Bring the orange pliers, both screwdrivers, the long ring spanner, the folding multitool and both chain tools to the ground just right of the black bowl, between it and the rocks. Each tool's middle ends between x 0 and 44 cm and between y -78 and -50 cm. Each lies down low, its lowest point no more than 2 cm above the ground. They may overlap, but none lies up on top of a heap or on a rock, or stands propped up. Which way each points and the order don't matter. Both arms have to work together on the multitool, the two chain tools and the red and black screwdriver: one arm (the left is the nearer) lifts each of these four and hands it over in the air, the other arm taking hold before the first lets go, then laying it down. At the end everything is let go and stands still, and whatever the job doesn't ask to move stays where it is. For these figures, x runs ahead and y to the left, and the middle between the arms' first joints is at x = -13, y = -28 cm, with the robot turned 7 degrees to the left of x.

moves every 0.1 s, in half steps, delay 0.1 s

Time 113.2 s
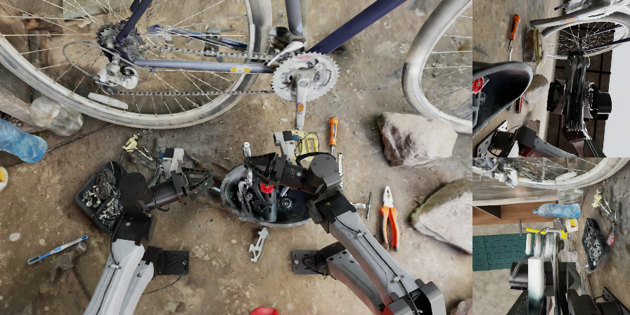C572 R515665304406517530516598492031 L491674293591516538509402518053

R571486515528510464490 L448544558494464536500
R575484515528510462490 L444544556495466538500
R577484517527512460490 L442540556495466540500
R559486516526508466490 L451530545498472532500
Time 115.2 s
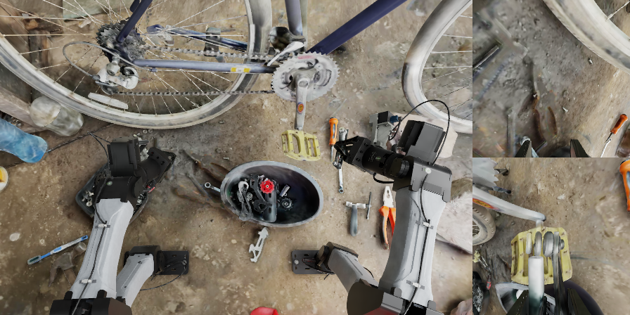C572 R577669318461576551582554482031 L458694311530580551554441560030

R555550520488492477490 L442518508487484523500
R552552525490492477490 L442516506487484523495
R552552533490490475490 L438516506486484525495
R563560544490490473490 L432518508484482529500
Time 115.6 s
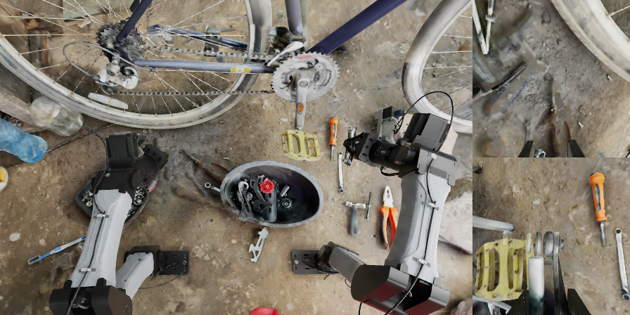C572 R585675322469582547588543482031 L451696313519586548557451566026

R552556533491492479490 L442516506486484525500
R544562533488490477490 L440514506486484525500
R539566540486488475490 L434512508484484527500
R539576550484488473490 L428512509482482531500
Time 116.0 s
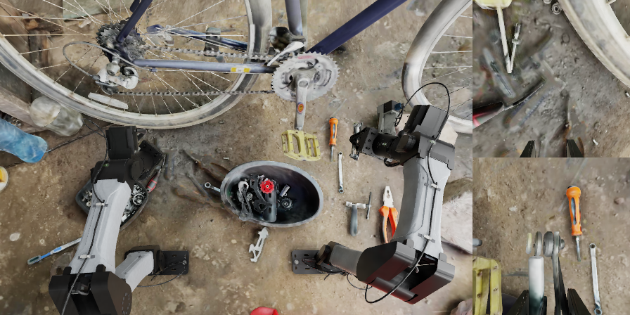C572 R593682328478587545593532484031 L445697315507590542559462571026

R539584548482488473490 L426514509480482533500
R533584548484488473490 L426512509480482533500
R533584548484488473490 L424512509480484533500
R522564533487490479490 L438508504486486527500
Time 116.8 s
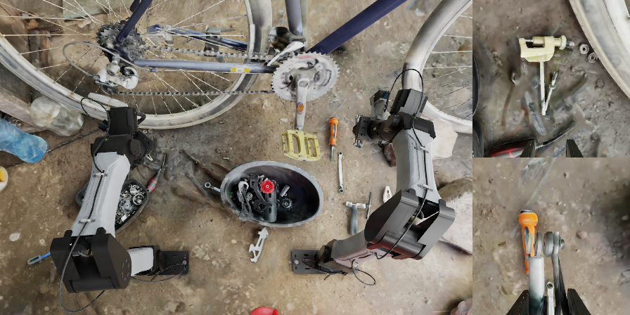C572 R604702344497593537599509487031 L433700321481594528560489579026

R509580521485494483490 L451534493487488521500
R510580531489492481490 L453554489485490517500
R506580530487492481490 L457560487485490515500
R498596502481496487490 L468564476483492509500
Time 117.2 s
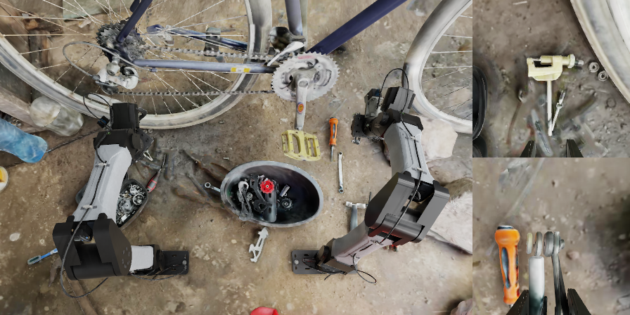C572 R606711349503594535599501488031 L429704323474593526559495581026

R493602486479500491490 L478558475486494503500
R490592477480500495490 L482548477488494501500
R486596465478500503490 L482540473488494501500
R488590467483502509490 L484534473488492501500
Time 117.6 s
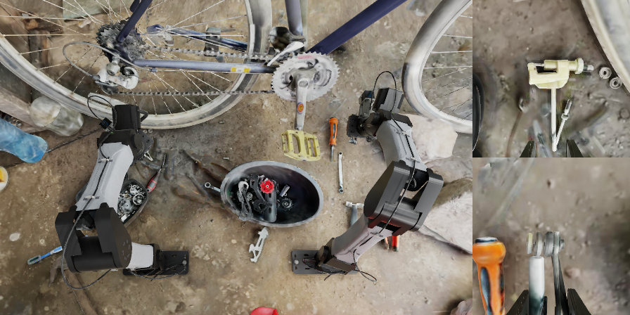C572 R607718350506594533599497488031 L428708323473593524559496581026

R488578471485502509490 L489514483496494502500
R486572471484500507490 L493500490500496502500
R484568471484500507490 L496492496502496502500
R484564469484500507490 L496486498504496502500
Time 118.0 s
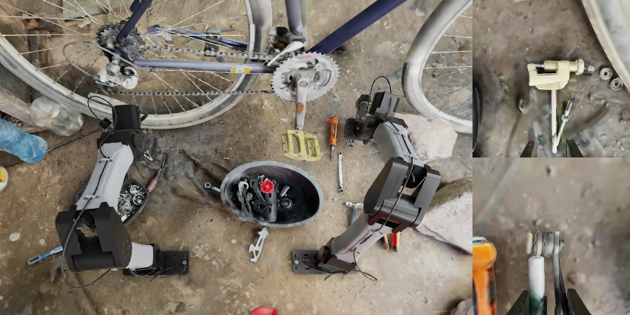C572 R607722351506594533599498488031 L428708324473593525559496581026

R484562469484500507490 L494482500506496502500
R484558471484500507490 L494482500506496502500
R484556471484500507490 L494482498506496502500
R486548475486500507490 L494484498506496502500
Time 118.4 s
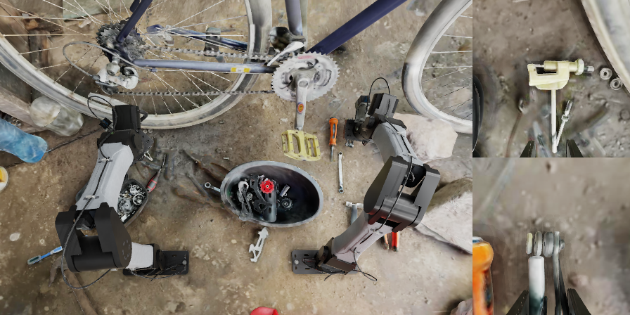C572 R607723350506594533599498488031 L428707324473593525559496581026

R486540477488500507490 L494484498504496502500
R487536479490500505490 L494486498504496502500
R489530483490500505490 L494488498504496502500
R489526483492500505490 L494488498504496502500
R489522485492500505490 L494488498504496502500
R489522485492500505490 L494488498504496502500
R489522485492500505490 L494488498504496502500
R489522485492500505490 L494488498
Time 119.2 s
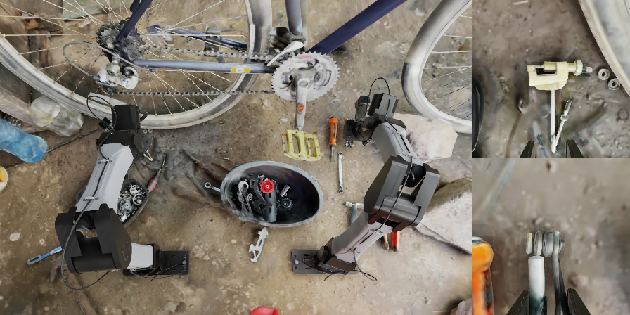C572 R607723350506594533599498488031 L428706324473593526559495581026

R489522485492500505490 L494492498
R489522487494500504490 L494498498
R491522487494500502490 L494500498
R493520486494500502490 L494498498
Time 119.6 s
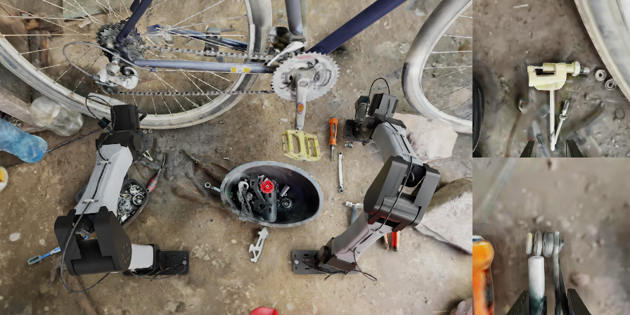C572 R607724350506595532599498487031 L428706324473592527559494580026

R495518488 L494498498
R495518490 L494500498
R495518490 L494500498
R495518488 L494500498
R495518490 L494500496
R495518490 L494500496
R495518490 L494500498
R495518488 L496500498
R495518490 L496500498
R497518490 L494498498
R497516490 L494500496
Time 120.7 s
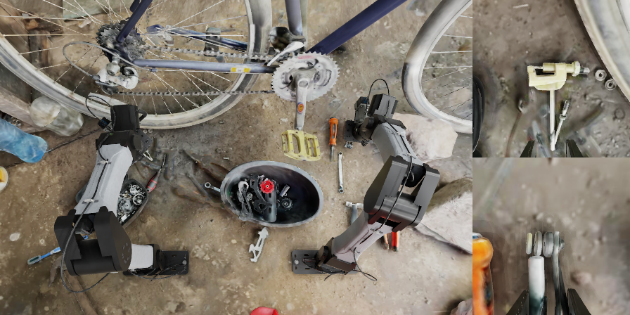C572 R607724349505595531599499487031 L427706324472592527559494581026

R497516492 L494500498
R495516492 L496498498
R495516492 L494500498
R497516492 L494500498
R497516492 L494500498
R497516492 L494500498
R495516492 L494498498
R495516492 L496500498
R497516492
R497514492
R497514492 L496500498
R497514492 L489528491494496500495
R498514494 L483556483488494501495
R498514494 L482574475482494499500
R498512494 L482598471476498500500
R498512494 L485606479478504499500
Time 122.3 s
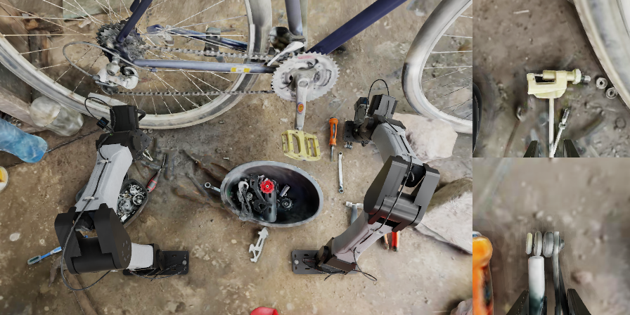C572 R607724349505595531599499487031 L425710325471592527557494582021

R498512494 L487596481482504499500
R498512494 L490584477482504499500
R498512494 L494572474482504497500
R498512494 L496566476484504497500
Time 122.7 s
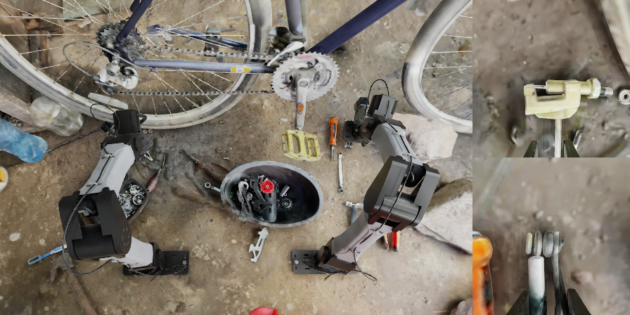C572 R607724349505595531599499487031 L424718326471592526557495582021

R498512494 L496564474484504497500
R498508496 L498564474484504497500
R498508496 L503546480488504497500
R498508496 L505532484490504497500
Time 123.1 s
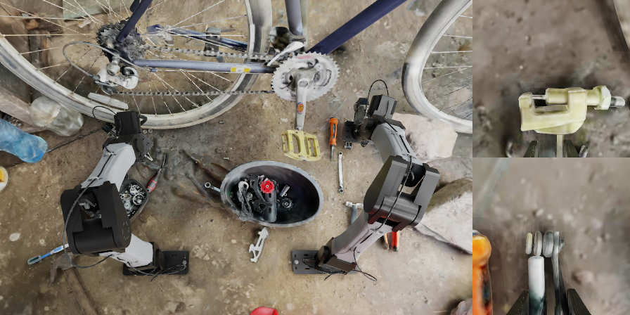C572 R606725349505595531599499487031 L423722327470592526557496582021

R500508496 L507522487492502497500
R500508496 L507518491494502498500
R500508496 L508512495496502498500
R498508496 L508508497498502498500
R498508496 L506504502
R498508496 L508500503502502498500
R500508496 L506500504
R500508496498500500514 L506500504500502498478
R498508496498500500513 L508500501500502498478
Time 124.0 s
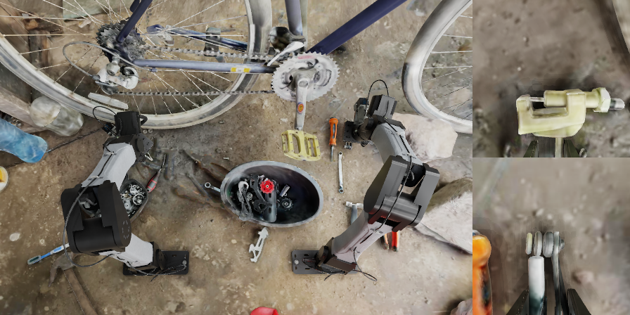C572 R606725349505595531599499487032 L423722328471592526557495582006

R498508496498500500511 L508500501500502498494
L506500500500502498495
L506502500500502498495
L506502500
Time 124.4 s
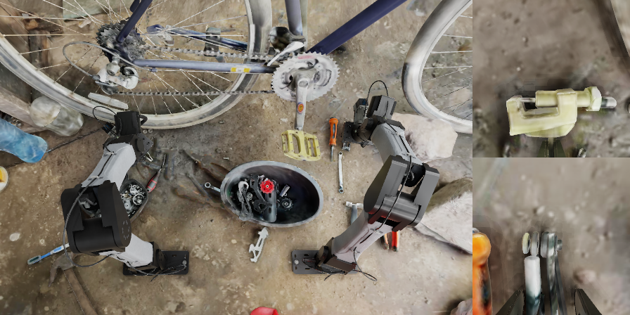C572 R606725349505595530599499487043 L423722328471592527557495582005

L508502499
L508502499
L506502500
L506502500
L506502500
L508502499
L508502499
L506502500
L506502500
L506502500
L506502500
L506502500
L506502500
L506500500
L504500500
L504500500
R505456508506500498500 L506470498
R507408518512500495500 L506440498502500500495
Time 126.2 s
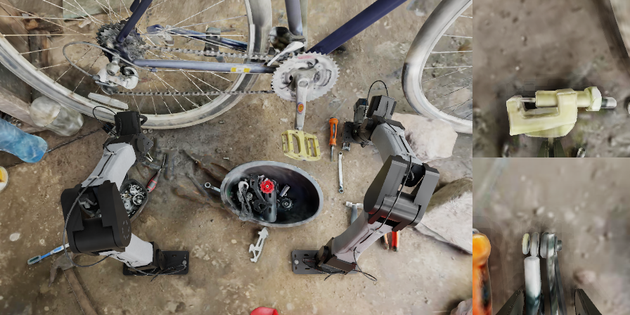C572 R606725349505595530599499487043 L423721327471592525558495582005

R503370510516502503500 L510402497
R501332512525506508500 L510376505512502501495
R504344524530506506500 L509404511512502501495
R493358513533506512500 L524446502515502491495
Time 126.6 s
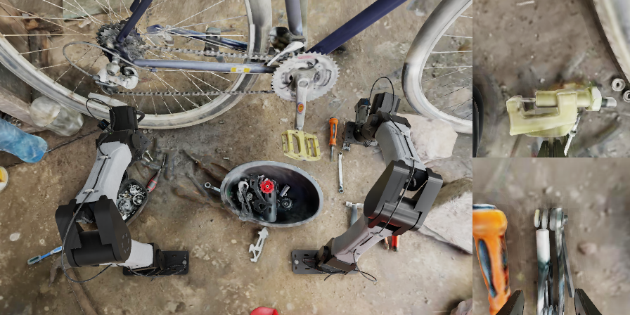C572 R604714346501596528599503486043 L425706325472592527558495581005

R481384483528508522500 L545482485515504479495
R472396466524508526500 L558496470512506471495
R465392462526508530500 L564504466514508467495
R458390465528508532500 L566510472514510467495
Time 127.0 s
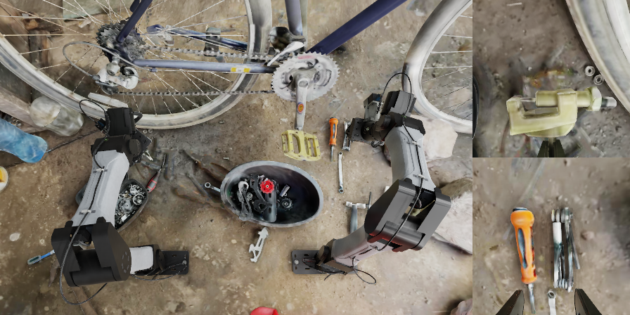C572 R601704341492593535597515482043 L431703323482592536559481579005

R458392471528508532500 L566514472512512467495
R454390471530508532500 L568512473512512467495
R450392469530506532500 L570508473512512467495
R448396465528506532500 L568506473512512467495
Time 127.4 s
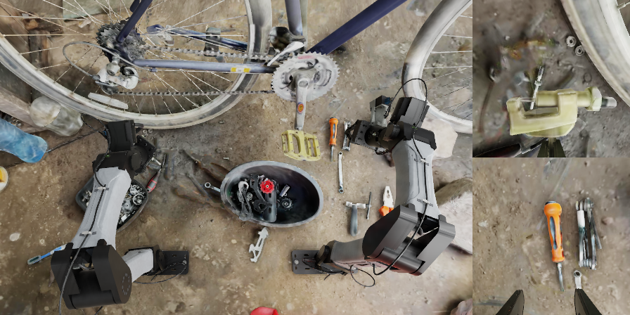C572 R594692336480587545593532480043 L439703319496589545559466573005

R442398468526504532500 L567504476512514469495
R436400468524502532500 L565504478512514469495
R430402467524500532500 L567504478510514469495
R442416474520500527500 L555506480506512476495
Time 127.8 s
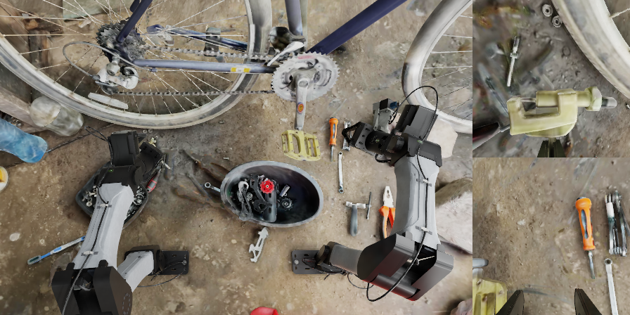C572 R587681331469579553586547481043 L447702316511584553557451566005

R438416474522498527500 L555502480506514476495
R428414473522496527500 L559498480508514473495
R420408467524494530500 L567494480510516471495
R436416476524494522500 L553498482506514476495
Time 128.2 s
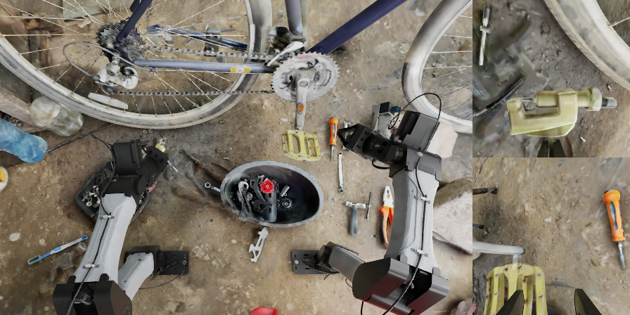C572 R579673328460571558579558484043 L455700315523579558555441559005

R434426470520494525500 L555494482504514476495
R425436463516492529500 L559492482506516474495
R413434454514490533500 L569484479508518471495
R435438464514492527500 L551492483504514476495
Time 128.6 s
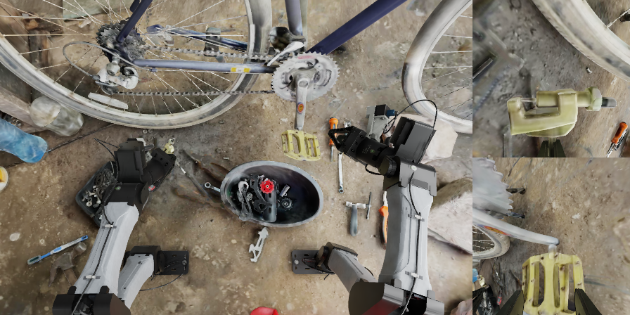C572 R569667324451562561572569489043 L462697314534571561552431551005

R433446462512490527500 L555490480504514476495
R425456457508486532500 L559486480504516474495
R414460450506484534500 L567480478506520472495
R412460446506482536500 L569474477508522467495
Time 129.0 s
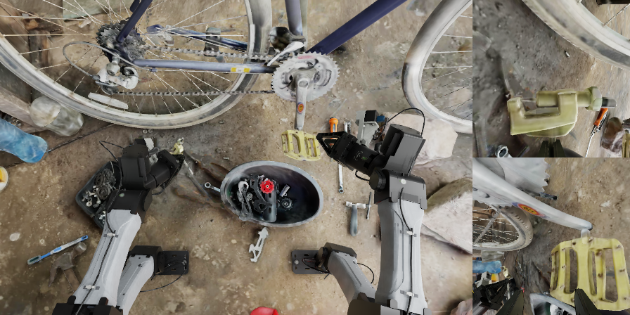C572 R559664319440553560562578493043 L470693313546563563547423543005

R412466442504480538500 L573472475506522468495
R422472443502482536500 L566478474504522470495
R424478441498480536500 L566476470504522468495
R422480439497478538500 L564476468504524468495
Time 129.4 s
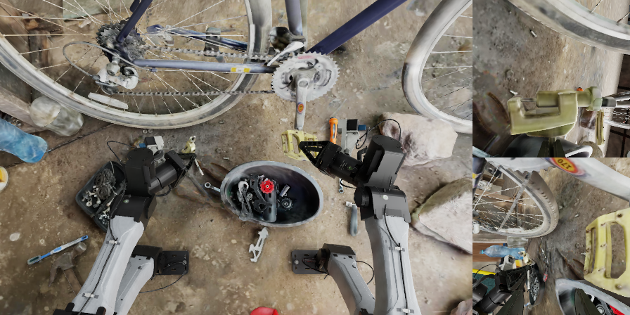C572 R547664313427541555548588499043 L479687311560549563539413531005

R430480444496480534500 L558482466500522472495
R432480440492478535500 L558480462500526470495
R430480438492476537500 L557478460502528468495
R442480444494478530500 L550486463500524474495
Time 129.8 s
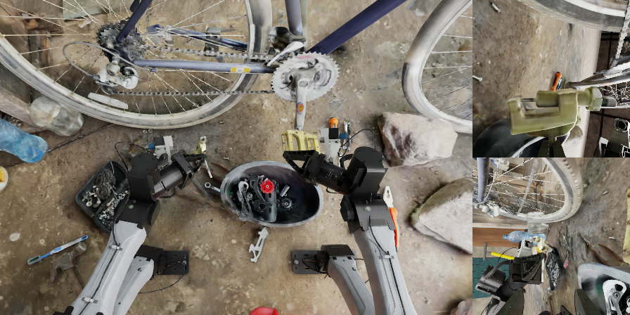C572 R535665306415528546533594504043 L487681309572535560528406521005

R444480438490476533500 L549484455500526474495
R442476434492474535500 L553480452502530472495
R452478439492478529500 L543486457500526476495
R456480441486482527500 L543498459493528478495
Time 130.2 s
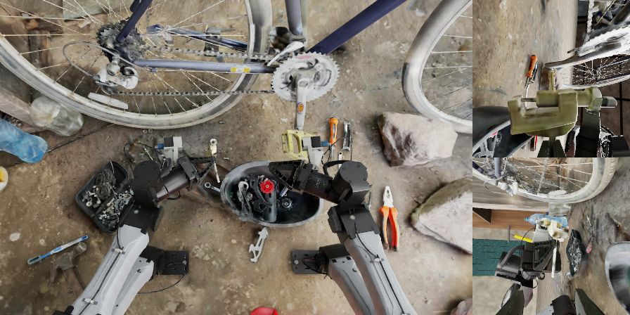C572 R526665298407515534517599504043 L494675304583520553516402511005

R454474445488484531500 L547506459489530479495
R447482455488488525500 L548500461491528481495
R450496473481494517500 L540508463489526485495
R461500493483500509500 L526510472489520489495
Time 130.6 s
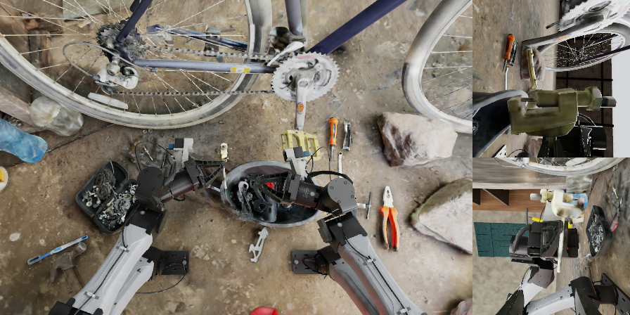C572 R517665290403504522504600499043 L501670300590508543506400507005

R472484506492506507500 L519512479489516493495
R479468509504508506500 L515516481490512497495
R483456509513506507500 L515516483492510497495
R487452509514506507500 L511516487494508498495
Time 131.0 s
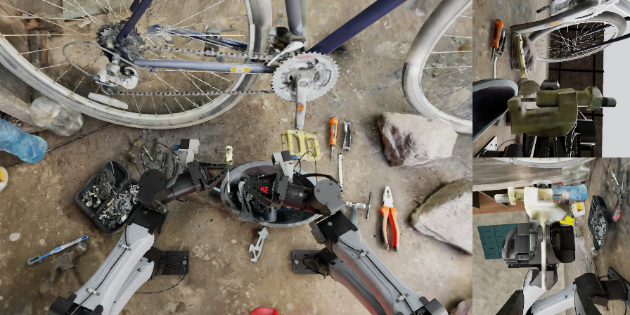C572 R512667290402505521504600492043 L503669298592504538501400507005

R494456506512504505500 L506514494496506500495
R500458504512504505500 L502512498498504500495
R502462502510502505500 L502506500502502500495
R504466500510500505500 L500504502502500502495
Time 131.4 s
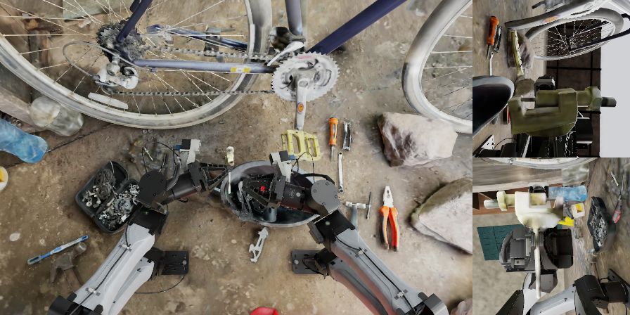C572 R512668290403506522504600492043 L503667297593502538500400506005

R504470498510500503500 L498502502502500502495
R504470498510500503500 L498502502
R504470500510500503500 L500502502
R504468500510500503500
R504470498510500503500
R504468498510500505500
R504468498510500505500
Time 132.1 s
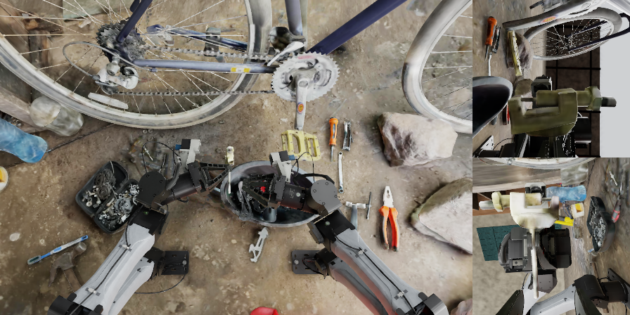C572 R512668290403506522504600492043 L503667297593502538500400506005

R504468498510500505500
R504470498510500503500
R504470498510500503500
R504468498510500503500
R504468498510500505500
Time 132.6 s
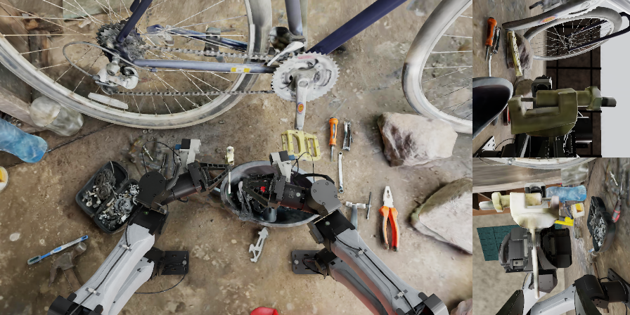C572 R512668290403506522504600491043 L503667297592502538500400505005

R504466498512500505500
R504468498512500505500
R504468498510500503500
R504470498510500503500
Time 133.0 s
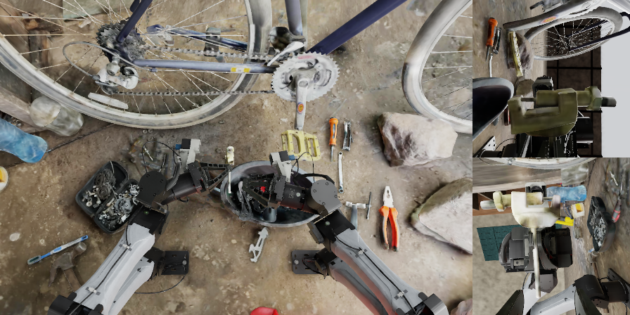C572 R512668290403506522504600491043 L503668297592503538501400505005

R504468498510500505500
R504466498512500505500
R504468498512500505500
R504468498510500503500
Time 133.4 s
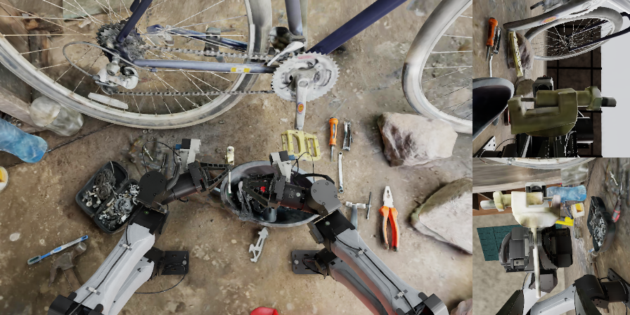C572 R512668290403506522504600491043 L503668297592503538501400505005

R504470498510500503500
R482466503512502505500
R464460506514504505500
R466462508512506505500
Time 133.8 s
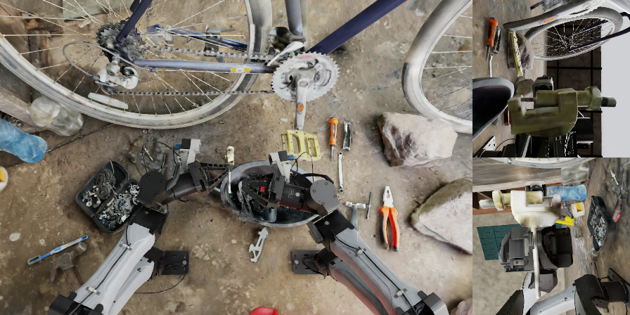C572 R509669289402507520505599491043 L503668297592503538501400505005

R469454514514508507500
R469442516517508509500
R467444514514508507500
R479444513515508509500
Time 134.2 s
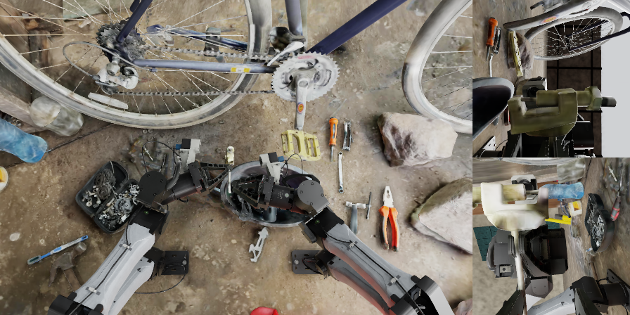C572 R504671290403508522506599490043 L503668298592503539501400505005

R477442510515504509500 L504500498
R474444504515500509500 L507500491
R470442500515498509500 L509498489500506500495
R468442496513496509500 L513498483500510500495
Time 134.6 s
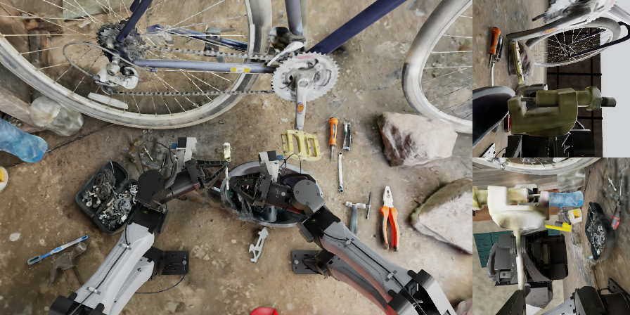C572 R503671292404508527505599491043 L501668300590503543501400505005

R475446488513492507500 L515498479500512500495
R481450481513488507500 L518498475500514500495
R482450477513486507500 L520498473500516500495
R482450477513486507460 L520498473500516500495
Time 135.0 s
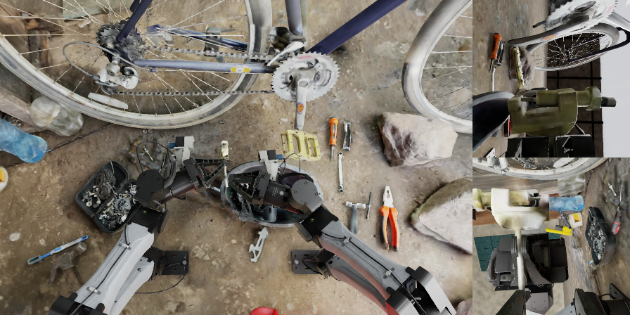C572 R503671293404508529505599491043 L500668301589503545501400505005

R482450477513486507460 L520498473500516500495
R482458477510486505479 L520494475502516498495
R491456491510492505500 L507494487502506498495
R494458496511496507500 L504496496
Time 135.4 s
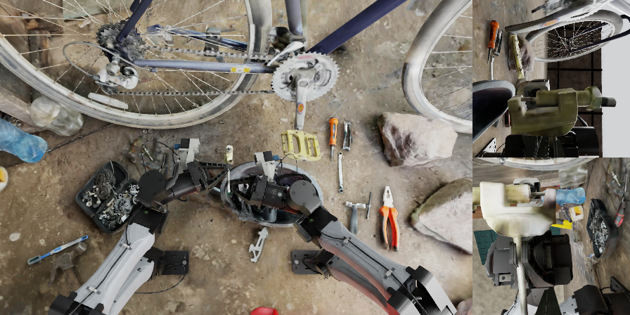C572 R501669291403507523505599491000 L503668298592502538501400504005

R496460498510498505500
R496462500510498505500
R496460500513498507500
R498460500513498507500
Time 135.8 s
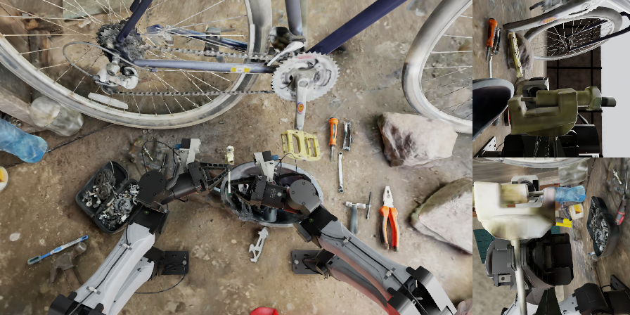C572 R501669290403507522505599491000 L503668298593502538501400504005

R498462500513500507500
R498462500510500505500
R498462502510500505500
R498462502510500505500
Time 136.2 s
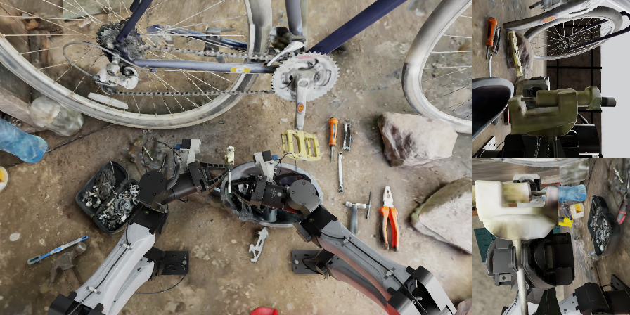C572 R501669290403507522505599491000 L503668297593502538501400505005

R498460502513500507500
R498460502513500507500
R498462502513500507500
R498462502510500505500
R498464502510500505500
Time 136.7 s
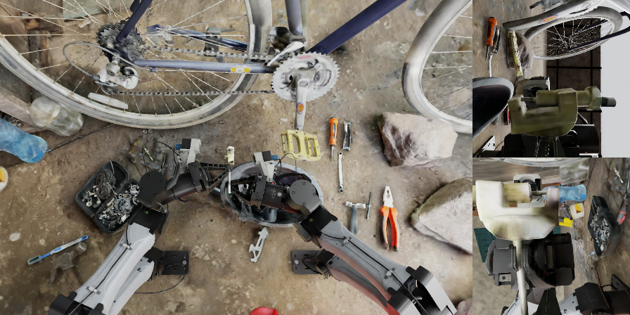C572 R501669290403507522505600492000 L503668297593502538501400505005

R498462502510500505500
R498462502511500507500
R498462502513500507500
R510452495517500511500
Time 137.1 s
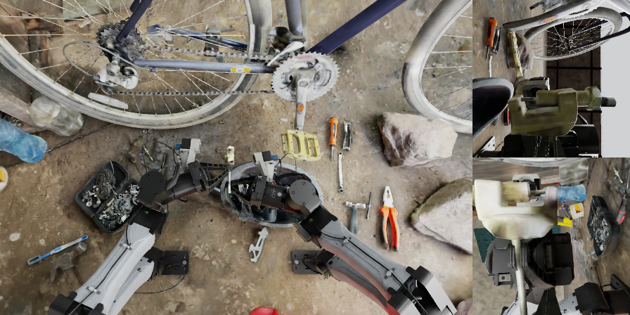C572 R501669290403507522505600492000 L503668298592502538500400505005

R521444491521500515500
R534456492519500511500
R542480493510500505500
R538482496508502503500 L500506500
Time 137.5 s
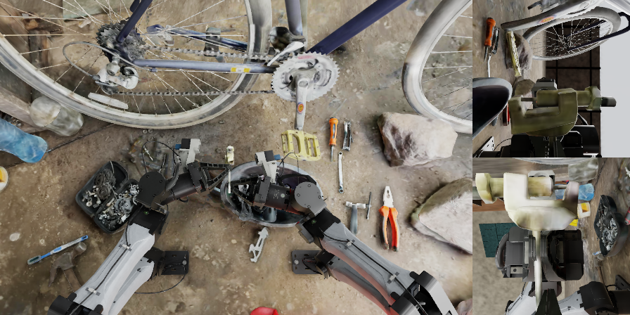C572 R504665289402502522501600496000 L503667297592502538500400504005

R530482494508500501500 L500506500
R518494499504500500540 L500506500
R508506505500500498540 L500506500
R493482513506504502540 L500506502
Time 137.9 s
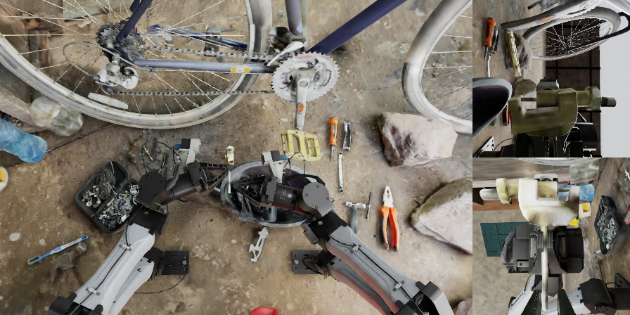C572 R506665289402502521501600496038 L503667297592502538500400504005

R479456517513508507517 L500506500
R475444518515510509508 L500506500
R473438516515508509500 L500506500
R479448515513510507500 L500506500
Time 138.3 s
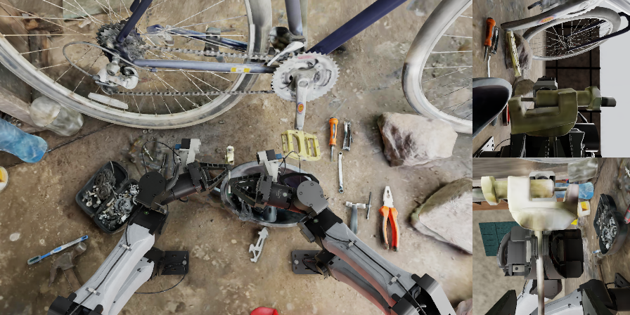C572 R502664289402503520502600496055 L503667297592502538500400504005

R481454515511510507500 L500506500
R489466511508508505500 L500506500
R499474510508506503500 L500504500
R503478508508504503500 L500504500
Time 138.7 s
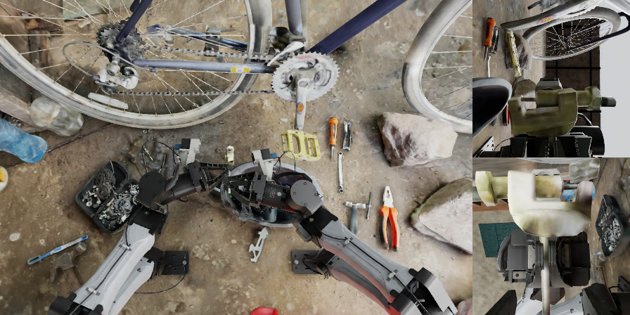C572 R499664290402503521502600495055 L503667297592502538500400504005

R504482506506504502500 L500504500
R506488506504504502500 L500504500
R506494504504502500500 L500504500
R508496503 L500504500
R508496503 L500504500
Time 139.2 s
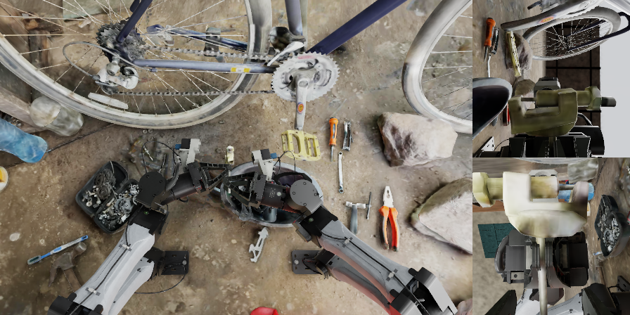C572 R499665290402504521503600494055 L503667297592502538500400504005

R506496502 L500504500
R506496502 L500504500
R506496504
R506496504
R506496502
R506496502
R508494501
R508496501
R506494502
R506494502
R506494502
R508494503
R508494503504502500460
R506494502504502500460
R506494502504502502465
